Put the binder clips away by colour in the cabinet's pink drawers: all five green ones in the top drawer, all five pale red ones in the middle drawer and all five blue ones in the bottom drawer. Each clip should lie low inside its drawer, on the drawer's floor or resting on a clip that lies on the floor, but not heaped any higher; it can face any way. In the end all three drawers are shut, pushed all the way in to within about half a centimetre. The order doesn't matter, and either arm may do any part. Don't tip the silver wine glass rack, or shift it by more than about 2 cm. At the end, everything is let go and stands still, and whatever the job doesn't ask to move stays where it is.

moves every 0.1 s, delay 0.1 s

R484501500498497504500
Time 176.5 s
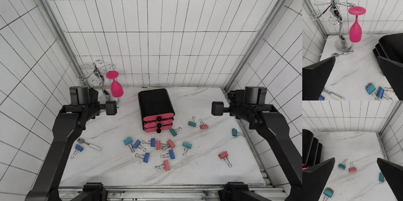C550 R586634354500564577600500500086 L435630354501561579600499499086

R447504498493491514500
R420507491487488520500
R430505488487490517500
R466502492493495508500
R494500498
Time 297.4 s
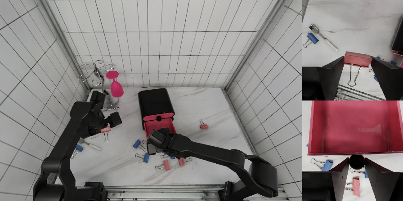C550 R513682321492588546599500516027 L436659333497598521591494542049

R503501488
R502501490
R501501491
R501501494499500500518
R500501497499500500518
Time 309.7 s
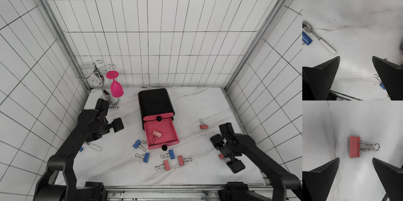C550 R595695310520598507537499407067 L437672333496598520591496541067

R500507501500500500476
R500506500500500500488
R500502500500500500509
R501506500
R502510501
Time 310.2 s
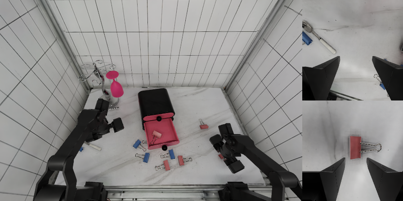C550 R595697311520598507537500407042 L437672333496598520591496541067

R502512501
R502510501
R501508500
R501507501
R501508500
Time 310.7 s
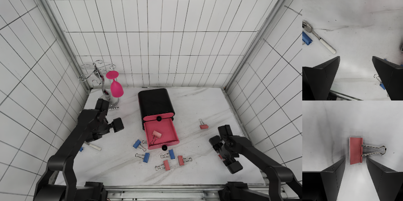C550 R596702311520598507537500407042 L437672333496598520591496540067

R501505500
R500502500500500500469
R500501500500500500469
R500501499500500500481
R500500499499500500490
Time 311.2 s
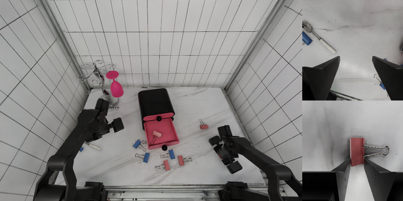C550 R596703312520598508537500407021 L437672333496598520591496540067

R500501499499500500491
R500501499500500500491
R500495498
R500489498
R500484501
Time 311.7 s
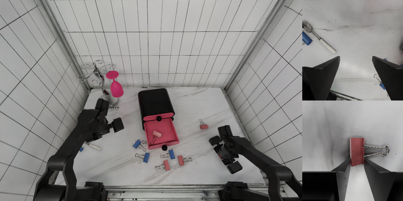C550 R596702311520598508537500407021 L437672333496598520591496540067

R500484501
R500487501
R499494501
R500498501
hold
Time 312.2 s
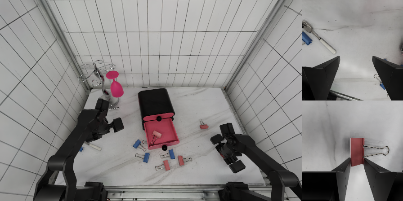C550 R596697311520598507537499407021 L437672333496598520591496540067

hold
R497497504501498500490
R491493511501492499490
R481486522502483499490
R469480531504475498490
R457474535505468498490
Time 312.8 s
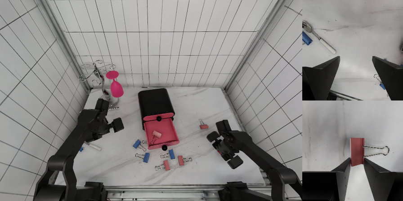C550 R591693317519597512551501414021 L437672333496598520591496540067

R444470535506464498490
R433467532506460498490
R424466524507459498490
R418466514507458497490
R417465504508460498490
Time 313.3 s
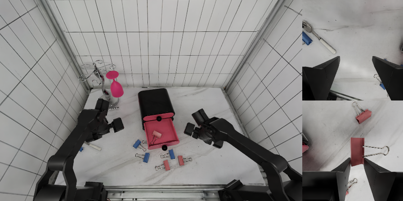C550 R559678332507595532593505464021 L437672333496598520591496540067

R420467495508462499490
R428471487507466499490
R440476484506472499490
R455482485505480499490
R474489490503488500490
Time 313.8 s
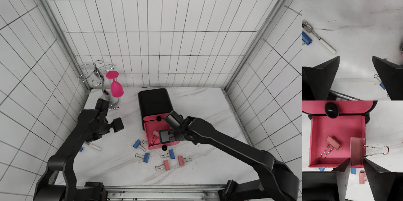C550 R524665327487590541597504522021 L437672333496598520591496540067

R490496496501495500490
R498498500
hold
hold
hold
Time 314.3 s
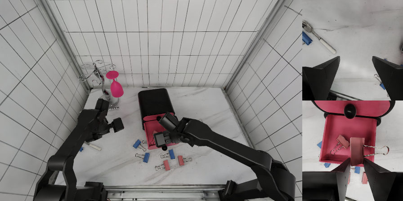C550 R520663326484590541596503529021 L437672333496598520591496540067

hold
R488503509501497500490
R463513528505492500490
R444523541508488500490
R451521536507489500490
R477511517503495500490
R495503504
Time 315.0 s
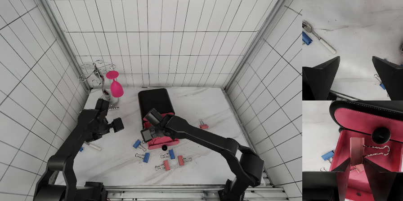C550 R502671339478586545591500542021 L437672333496598520591496540067

hold
hold
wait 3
R498505502
R497511505
R497514507
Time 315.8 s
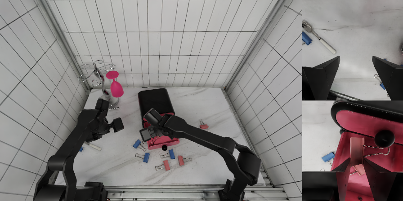C550 R501672340478586546591500543021 L437672333496598520591496540067

R497513507
R496513506
R497514506
R497514507
R497514507500501499490
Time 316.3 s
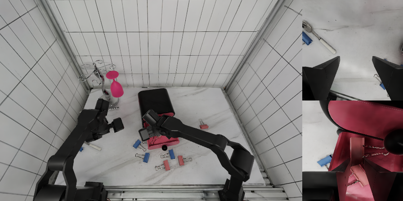C550 R499679343478586546591501542021 L437672333496598520591496540067

R498508505
R499507504
R498505504
R499504502500500500514
R500501501500500500512
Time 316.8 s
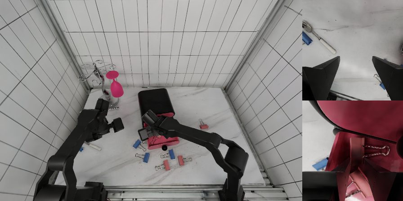C550 R498683345479586546591500542022 L437672333496598520591496540067

R501500500500500500509
hold
R502494498
R503490494
R503487492
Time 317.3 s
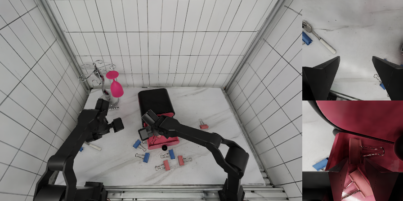C550 R499682345479586546591500542031 L437672333496598520591496540067

R503487492
R504488493
R505487493
R504489494
R503489494500500500536
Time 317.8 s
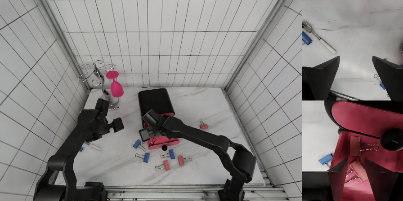C550 R500675341479586546591500542031 L437672333496598520591496540067

R503488495500500500536
R502489496500500501523
R502495499
hold
hold
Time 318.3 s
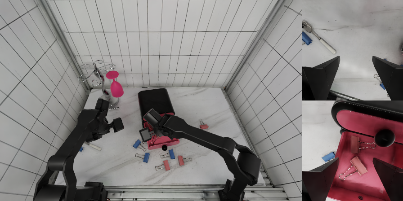C550 R501671339478586546591500542069 L437672333496598520591496540067

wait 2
R511499505500501499500
R540498516498504496500
R572497525495506493500
R589497523493507492500
R582498513493506494500
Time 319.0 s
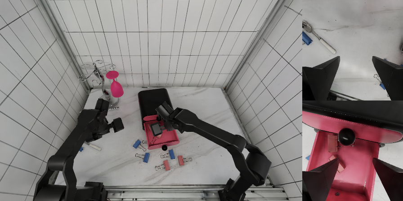C550 R521670346486589543593497536068 L437672333496598520591496540067

R555499504495504497500
R523500500497502499500
R504500499
hold
hold
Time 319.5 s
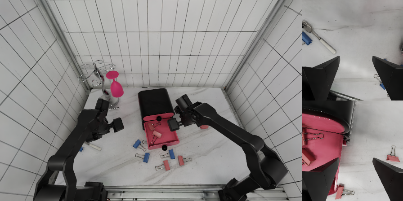C550 R539669348492592538595495532068 L437672333496598520591496540067

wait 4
R505504504
R521514512497502498500
R542526520495505498500
R560535524493507498500
R571542521492508499500
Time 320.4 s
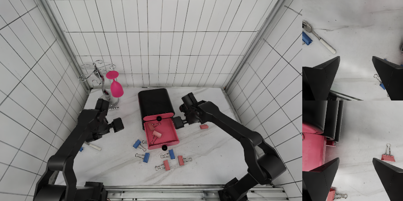C550 R551676354496594534596495527068 L437672333496598520591496540067

R574542514492508500500
R570538507492507501500
R557530501494506502500
R535519498496504501500
R514508499
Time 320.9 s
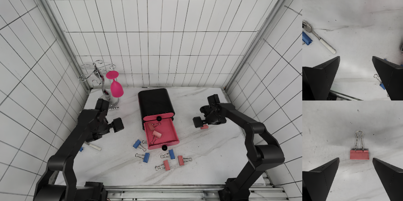C550 R583693358498597522599499515068 L437672333496598520591496540067

R501502499
hold
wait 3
R500506501
R500511502
R499513503
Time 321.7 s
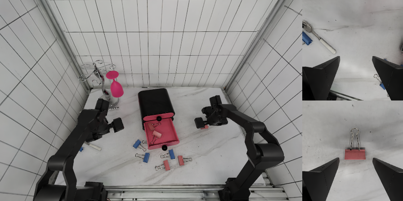C550 R585696358498598521599499515068 L437672333496598520591496540067

R499512503
R499511503
R500509502
R500507502
R500507502
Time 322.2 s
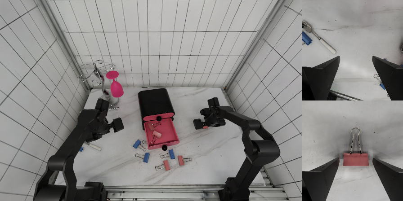C550 R584701360498598521599499515068 L437672333496598520591496540067

R500504501
R500501500501501501468
R500500500501501500468
R500500500500500500482
R501500500499500500491
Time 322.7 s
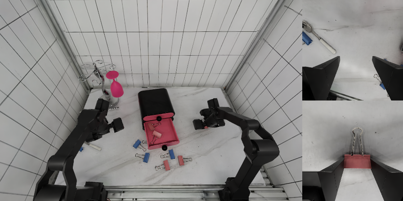C550 R584703360497598522599500514045 L437672333496598520591496540067

R501500500500500500491
R500500500500500500491
R500494500
R500488500
R500485500
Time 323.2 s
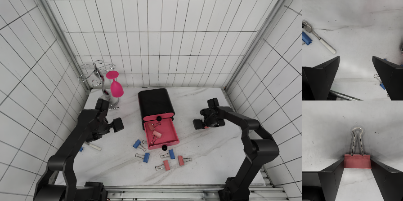C550 R584702360497598521599500514045 L437672333496598520591496540067

R500485499
R500488499
R500493500
R500498500
hold
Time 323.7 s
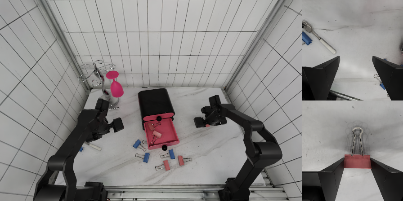C550 R584696360497598521599500514045 L437672333496598520591496540067

hold
R494496500
R477487499
R453475495499499500490
R434464488
R425458477499499501490
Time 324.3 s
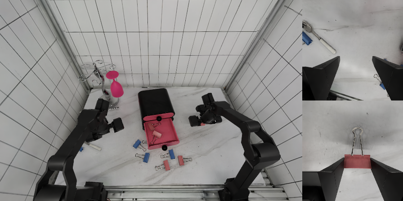C550 R571690358497598521599499515045 L437672333496598520591496540067

R423455466
R430456459500499501490
R443460457
R459469463
R476480475500499500490
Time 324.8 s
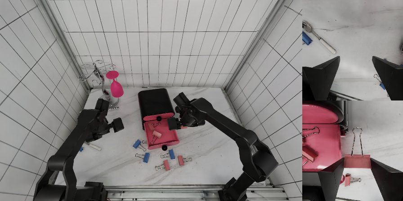C550 R538669341497598521599500517045 L437672333496598520591496540067

R491493489
R499499498
hold
hold
hold
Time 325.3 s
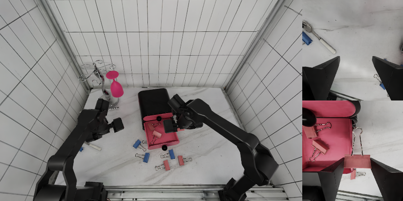C550 R534665337496598521598500517045 L437672333496598520591496540067

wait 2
R495502498
R489504495
R487506493
R487506493
R487505494
R491503496
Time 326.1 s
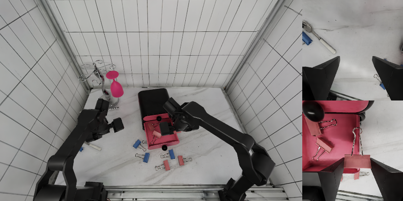C550 R529667334497598521598499518045 L437672333496598520591496540067

R490504496
R488504495
R487505494
R487505494
R487505494
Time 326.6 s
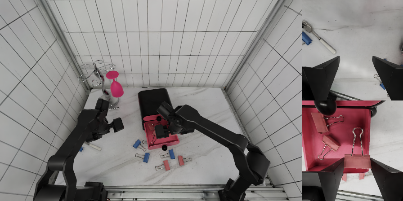C550 R523669331497598521598499518045 L437672333496598520591496540067

R490503496
R492507497
R493511498
R493511497
R496512498
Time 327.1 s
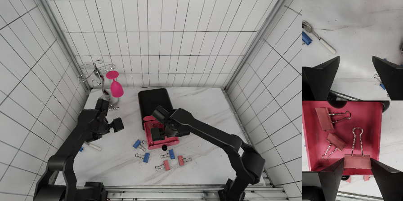C550 R519673330497598521598499518045 L437672333496598520591496540067

R499514500
R501517501
R500516500
R500515500
R500511500
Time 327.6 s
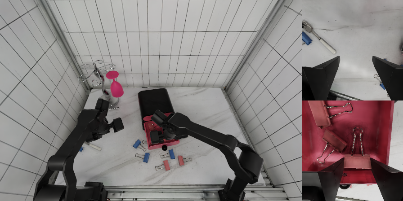C550 R518680329497598521598499518045 L437672333496598520591496540067

R500508500
R500508500
R500505500500500500514
R500501500500501500513
R500500499500500500510
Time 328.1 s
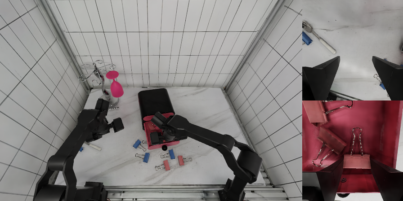C550 R518683329497598521598499518054 L437672333496598520591496540067

hold
R500494500
R500488500
R500484500
R501484500
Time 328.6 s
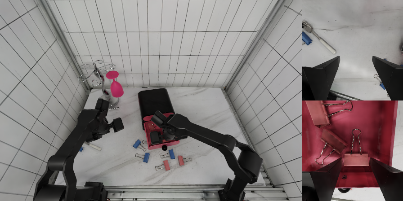C550 R518680329497598521598499518056 L437672333496598520591496540067

R501485499
R501487500
R500486500500500500487
R500485500500500500487
R500491499500500500495
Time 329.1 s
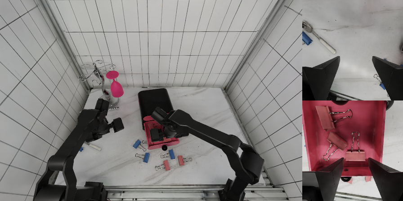C550 R518673329497598521598499518042 L437672333496598520591496540067

R500498500500500500508
hold
hold
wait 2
R503498490
R509496470502500499500
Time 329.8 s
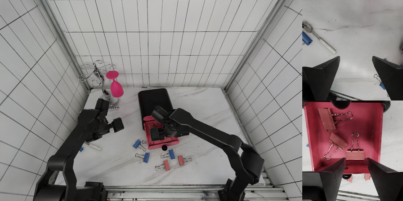C550 R518671329497598521598499518043 L437672333496598520591496540067

R515495456503500499500
R515498462
R509500483
R502500497
hold
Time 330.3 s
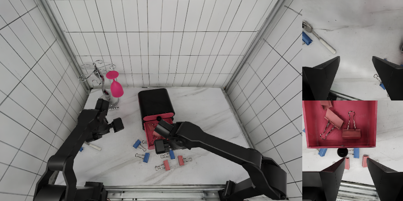C550 R523670315498597524598498518043 L437672333496598520591496540067

hold
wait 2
R498503497501500500500
R494514489503499500500
R489526478505499500500
R488536468506499501500
